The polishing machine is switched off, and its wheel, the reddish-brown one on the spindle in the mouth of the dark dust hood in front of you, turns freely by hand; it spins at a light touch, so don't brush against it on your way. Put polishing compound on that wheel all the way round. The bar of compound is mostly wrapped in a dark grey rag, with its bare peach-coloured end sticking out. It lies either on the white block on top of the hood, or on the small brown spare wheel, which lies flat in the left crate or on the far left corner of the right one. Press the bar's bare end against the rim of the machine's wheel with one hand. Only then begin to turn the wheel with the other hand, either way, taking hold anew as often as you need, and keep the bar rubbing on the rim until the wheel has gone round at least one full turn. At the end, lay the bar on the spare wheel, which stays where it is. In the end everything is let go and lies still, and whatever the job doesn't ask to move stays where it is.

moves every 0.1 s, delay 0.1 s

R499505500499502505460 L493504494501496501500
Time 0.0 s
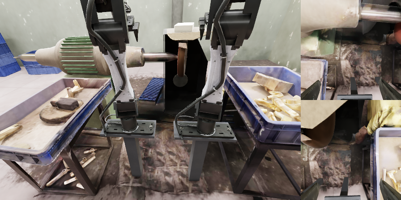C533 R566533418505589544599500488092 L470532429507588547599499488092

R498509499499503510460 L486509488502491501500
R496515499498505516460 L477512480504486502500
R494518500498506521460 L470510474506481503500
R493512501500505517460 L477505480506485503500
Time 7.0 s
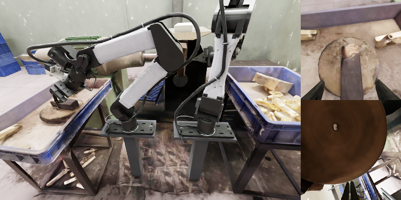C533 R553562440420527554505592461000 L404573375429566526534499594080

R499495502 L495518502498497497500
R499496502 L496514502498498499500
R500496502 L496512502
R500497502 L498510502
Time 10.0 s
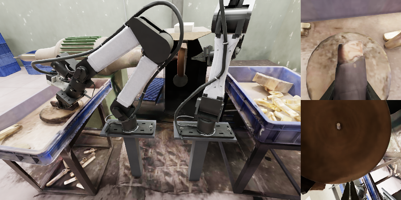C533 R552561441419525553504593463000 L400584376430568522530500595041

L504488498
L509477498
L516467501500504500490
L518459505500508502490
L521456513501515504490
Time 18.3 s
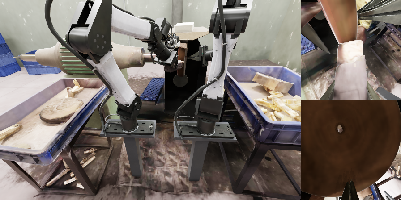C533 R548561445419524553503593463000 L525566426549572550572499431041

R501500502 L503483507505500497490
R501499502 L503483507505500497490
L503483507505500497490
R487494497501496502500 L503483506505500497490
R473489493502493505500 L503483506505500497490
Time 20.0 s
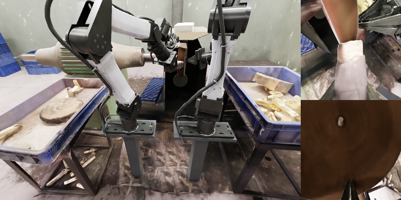C533 R544565444422525557515597478000 L524566425548573549572499431041

R459538501511485491500 L505481508506500496490
R459538506511485491500 L505482507505500496490
R459536511511485490500 L506482507506500496490
R457530514513484489500 L506482507505500496490
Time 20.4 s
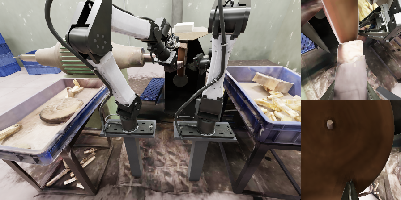C533 R545574446425527560529595493000 L524566426548573549572499431041

R455521515515482490500 L506482507505500496490
R453515516517481492500 L506482507506500496490
R452507518517480493500 L506482506505500496490
R451502520518479493500 L506482507505500496490
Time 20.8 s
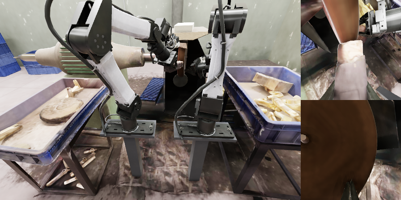C533 R547583453433534566548588503000 L524566426548573549573499431041

R451496522518478493500 L506482507505500496490
R453492526519478492500 L506482507505501496490
R453486526520478492500 L506482507505501496490
R453481528522478492500 L506482506505501496490
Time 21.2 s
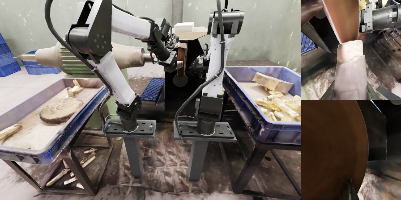C533 R549587461439538570562577512000 L524566426548573550573499431041

R465484520516483495500 L507482506505501496490
R477488513510488498500 L507482506505501496490
R483491506506490501500 L507482506505501496490
R496495503503494502500 L506482506505501496490
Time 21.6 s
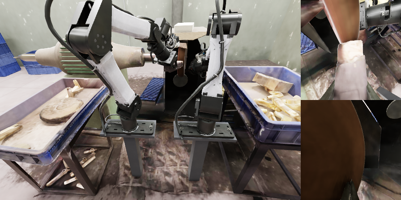C533 R551587467443539573570569518000 L524566426548572550573499431041

R510498500500498503500 L506483505505501496490
R513499500500500503500 L506484505504501497490
R508498491496500508500 L505486504504501497490
R503497483491500513500 L505486504504501497490
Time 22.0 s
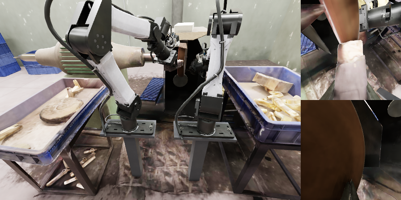C533 R552587465442539571568571518000 L525565426548571551573499431041

R498492476487500517500 L505487504504501497490
R495485472487500519500 L505487504504501497490
R494480471487501520500 L505487504504501497490
R494479472486501521500 L505487504504501497490
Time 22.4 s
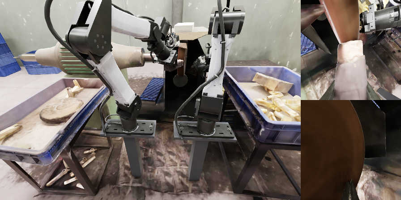C533 R551586458436540566557582506000 L525565426548571551573499431041

R494478474486501522500 L505487504504501497490
R495475476486501522500 L505487504504501497490
R495472478486500522500 L505487504504501497490
R496469482486500521500 L505487504504501497490
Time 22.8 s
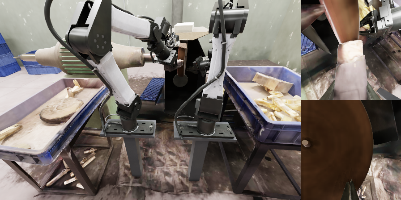C533 R548579450429537560539592489000 L525565426548571551573499431041

R499462490488501520500 L505487504504501497490
R503455497491501519500 L505487504504501497490
R504453501491502519500 L505487504504501497490
R505454504491501519500 L505487504504501497490
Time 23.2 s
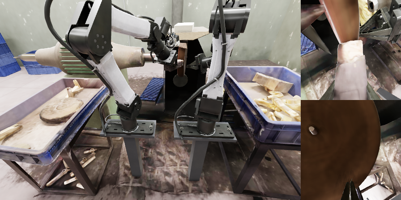C533 R546571444423533554518593469000 L525565426548571551573499431041

R493462501495498516500 L505487504504501497490
R484470500501495512500 L505487504503501497490
R478478496502494510500 L505487504504501497490
R482483497503494508500 L505487504504501497490
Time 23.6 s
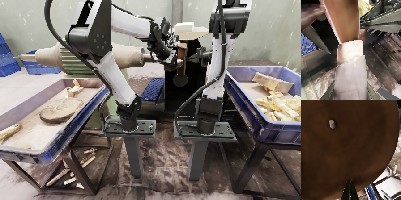C533 R545563444418526551506592462000 L525565426548571551573499431041

R481486495502494508500 L505487504504501497490
R476486493502492509500 L505487503503501497490
R473484492502491509500 L505487503503501497490
R470484491502490509500 L505487504503501497490
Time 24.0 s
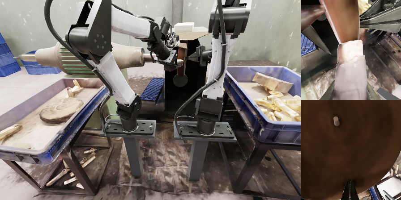C533 R544562444418526552505593462000 L525565426548571551573499431041

R468483490503489510500 L505488503503501497490
R466482489503488511500 L505488503503501497490
R463481489503487511500 L505488503503501498490
R460480488504486512500 L505488503503501498490
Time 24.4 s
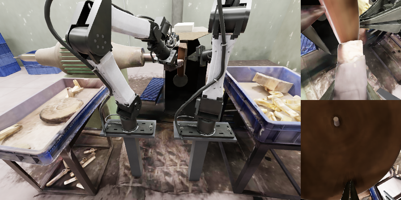C533 R544561444419526553505592462000 L525564426549571551573499431041

R460480487504486512500 L505488504503501497490
R460480487503485512500 L505488503503501497490
R460480487503485512500 L505488503503501497490
R460480488504484512500 L504488503503501498490
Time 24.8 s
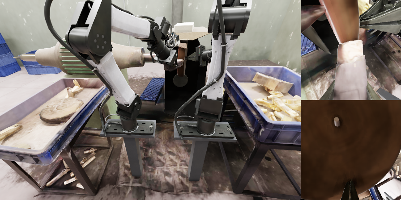C533 R544561444420527554505592462000 L525564426549571551573499431041

R460480487504484512500 L505488503503501498490
R460480488504484512500 L505488504503501497490
R460480488504484513500 L505488504503501497490
R460480488504484513500 L505488503503501497490
R460480487504484512500 L505488503503501497490
R460488487503485510500 L504488503503501498490
R461495487503486509500 L504488502503501498490
R461504487505486505500 L504488502503501497490
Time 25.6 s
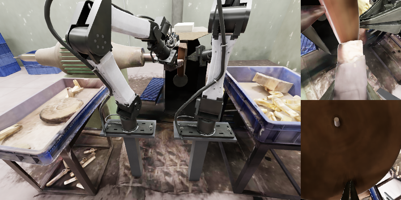C533 R544561444420527554505592462000 L525564426548571551573499431041

R461512486507486503500 L504488502504501497490
R460520488510485499500 L504488502504501497490
R460527489512485496500 L504487502504501497490
R460532492513484493500 L504487503504501497490
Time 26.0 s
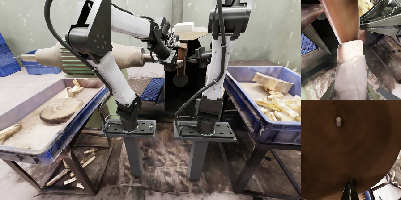C533 R544564444421525557511596473000 L524565426548572550573499431041

R460535496512485492500 L505486503504501497490
R459537501512485491500 L505486504505501497490
R459539506512485490500 L505486504505501497490
R459537512511485489500 L505485504505501496490
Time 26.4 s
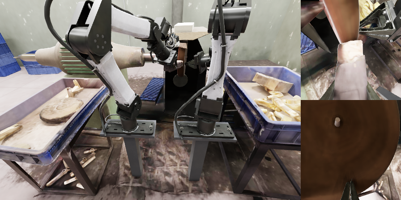C533 R544570444424525559524597490000 L524565426548572550573499431041

R458532515513484488500 L505485504505501496490
R456524517515483489500 L505485504505501496490
R453516518516481491500 L505485504505501496490
R452509520517480492500 L505486504505501497490
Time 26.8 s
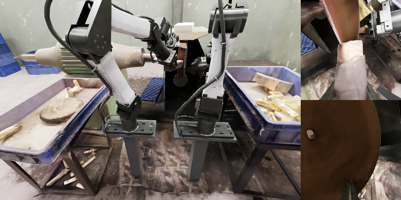C533 R547582452431533565545589502000 L524565426548572550573499431041

R452503522518479492500 L505485504505501496490
R452497524519479492500 L505486504505501496490
R453492526520479492500 L505486504505501497490
R453486528520479492500 L505486504505501497490
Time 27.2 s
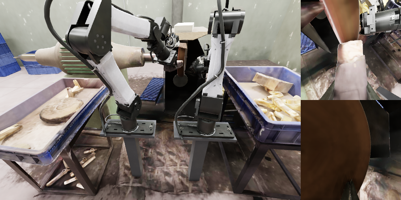C533 R549586460438537569560579512000 L524565426548572550573499431041

R453481530521479492500 L505486504505501496490
R465484521516483494500 L505486504505501496490
R477488514510488497500 L505486504505501497490
R484491508507490500500 L505486504505501497490
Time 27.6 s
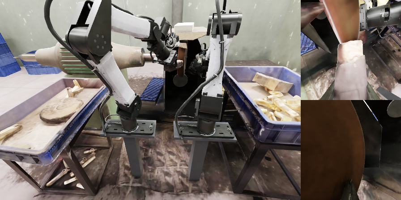C533 R551587466443538572569570518000 L524565426548572550573499431041

R497494505503495501500 L505487503504501497490
R510498502500499502500 L505487503504501497490
R514499501500500502500 L504488503504501497490
R508498491496500508500 L504488502504501497490
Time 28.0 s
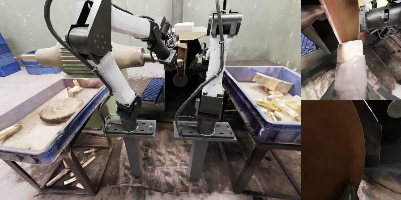C533 R551587466442539572569570518000 L525564426548571551573500431041

R504496483491500513500 L504490502503501498490
R498492476488500517500 L504490502503501498490
R495485473487500519500 L504490502503501498490
R494480472487501520500 L504490502503501498490
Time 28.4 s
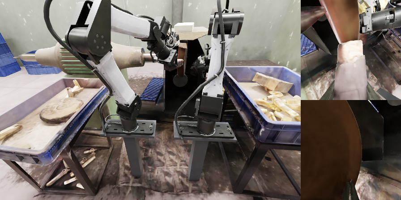C533 R551587459437540567559580508000 L525564426549571551573500431041

R494479472486501521500 L504490502503501498490
R494477473486501522500 L504490502503501498490
R494475475486501522500 L504490502503501498490
R495472479486501522500 L504490502503501498490
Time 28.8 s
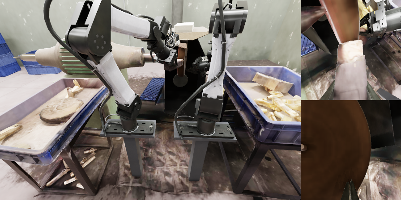C533 R549581452431538562544590494000 L525564426549571551573500431041

R496469482486500522500 L504490502503501498490
R499464488487500521500 L504490502503501498490
R502457496490501520500 L504490502503501498490
R504453502492501519500 L504490502503501498490
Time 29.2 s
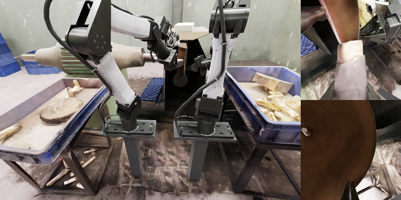C533 R547575444424534555523594473000 L525564426549571551573500431041

R504453503490501519500 L504490502503501498490
R493461501495498516500 L504490502503501498490
R484470499501495512500 L504490502503501498490
R478478496502494510500 L504490502503501498490
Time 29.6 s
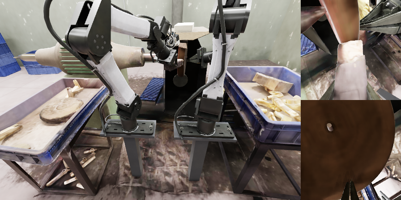C533 R546564444419527552507592462000 L525564426549571551573500431041

R482483497503494507500 L504490502503501498490
R481486495502494507500 L504490502503501498490
R476486493502492508500 L504490502503501498490
R473485492502491509500 L504490502503501498490
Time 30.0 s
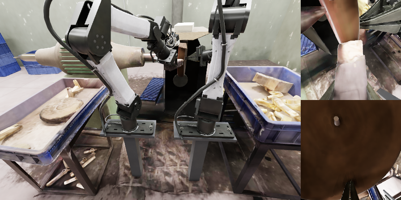C533 R544561444418526551505593463000 L525564426549571551573500431041

R470484491503490509500 L504490502503501498490
R468483490503490510500 L504490502503501498490
R466482490503489510500 L504490502503501498490
R463481489502487511500 L504490502503501498490
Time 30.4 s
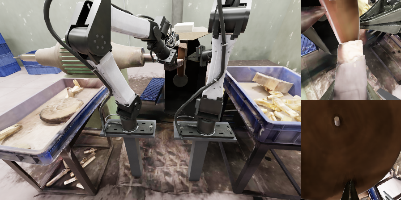C533 R544561444419526553505593463000 L525564426549571551573500431041

R461481488503486512500 L504490502503501498490
R460481488503485512500 L504490502503501498490
R460481487503485512500 L504490502503501498490
R460481488503484512500 L504490502503501498490
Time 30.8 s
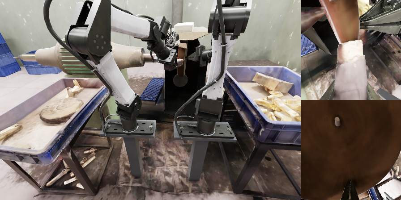C533 R544561444420526554505593462000 L525564426549571551573500431041

R460481488503484512500 L504491502503501498490
R460480488504484512500 L504491502503501498490
R460480488504484512500 L504491502503501498490
R460481488503484512500 L504491502503501498490
R460481488503484512500 L504491502503501498490
R460481488504484512500 L504491502503501498490
R461488488504485510500 L504491502503501498490
R461495488502486508500 L504491502503501498490
R461504487505486505500 L504491502503501498490
R461512487507486502500 L504490502503501498490
R460521488510485498500 L504490502503501498490
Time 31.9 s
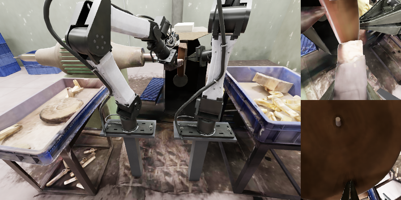C533 R544562444421526555507594466000 L525564426549571551573500431041

R460528489512485495500 L504490502503501498490
R460532493513485493500 L504489503503501497490
R460535496512485492500 L505488504504501497490
R460536501512485491500 L505488504504501497490
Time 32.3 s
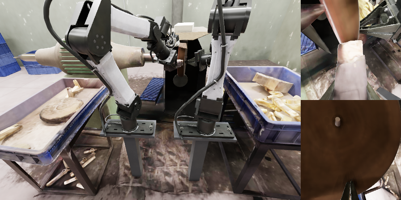C533 R544567444422525558518597482000 L524564426548572550573499431041

R459538506512485490500 L505488504504501497490
R459538512512485489500 L505488504504501497490
R458532516513485488500 L505488504504501497490
R455523517515483489500 L505488504504501497490
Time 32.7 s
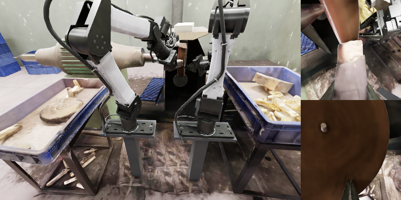C533 R545576448427529562533594496000 L524564426548572550573499431041

R453516516516481491500 L505488504504501497490
R452509518517480492500 L505488504504501497490
R451504520517479493500 L505488504504501497490
R452498523518479493500 L505488504504501497490
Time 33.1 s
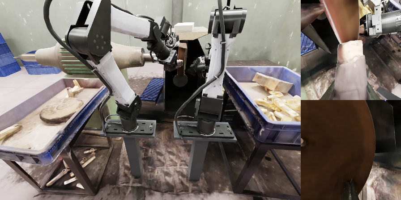C533 R547584455434535567551585506000 L524564426548572550573499431041

R453493526519479492500 L505488504504501497490
R453487527520479492500 L505488504504501497490
R453482528521479492500 L505488504504501497490
R465486521515483495500 L505488504504501497490
